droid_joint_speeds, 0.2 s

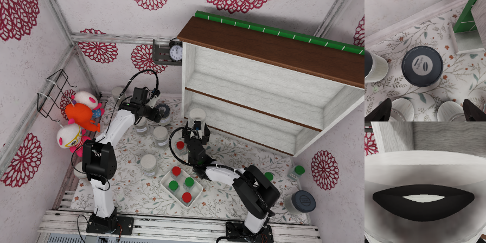R joints 45 104 54 44 47 4, 421 -57 212, 100 -4 -5, -4 -100 0, 79. L joints -12 119 104 -36 11 12, 524 156 165, 56 -32 -77, -49 -87 1, 92. Camera -91 -3 982, 57 2 -82, 5 -100 1

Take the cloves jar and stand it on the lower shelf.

[-0.03, 0.05, 0.06, -0.02, 0.01, 0.03, 0.29, -0.01, 0.08, 0.04, 0.00, -0.04, -0.04, 0.00]
